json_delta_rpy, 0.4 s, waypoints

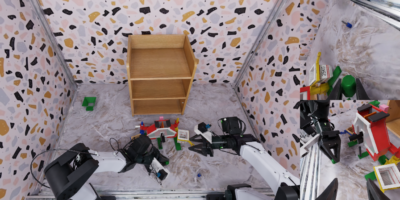R 215 -141 161, 17 86 -48, 94 -28 -17, 45. L 168 -25 72, 5 -84 -55, -57 42 -70, 20. Camera -127 69 883, 64 -3 -77, -2 -100 2

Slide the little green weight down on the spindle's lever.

{"right": {"position": {"x": -29.2, "y": 85.3, "z": -27.8}, "rotation": {"roll": -2.6, "pitch": -8.0, "yaw": 18.2}, "grip": 0.49}, "left": {"position": {"x": 2.3, "y": 18.1, "z": 42.3}, "rotation": {"roll": -15.1, "pitch": -30.5, "yaw": -9.9}, "grip": 0.07}}
